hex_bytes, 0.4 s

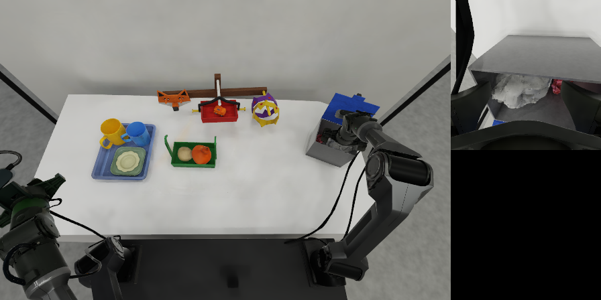R 467 745 415, 29 94 18, -89 20 42, 98. L -464 527 166, -63 53 57, -68 -1 -74, 21. Camera 859, 2 89 46, 100 -2 0

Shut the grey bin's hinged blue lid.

7617EE5BA7207A2B22170800800800800800800CAD
